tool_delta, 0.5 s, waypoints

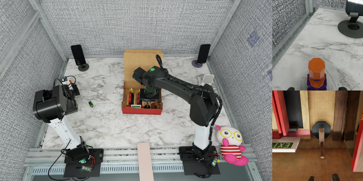R 69 743 410, -1 100 0, 100 1 -5, 17. L -440 805 568, -31 35 88, 94 0 33, 48. Camera 856, 0 84 55, 100 0 0

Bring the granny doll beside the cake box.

R501500502499499500500 L480499529503500499501
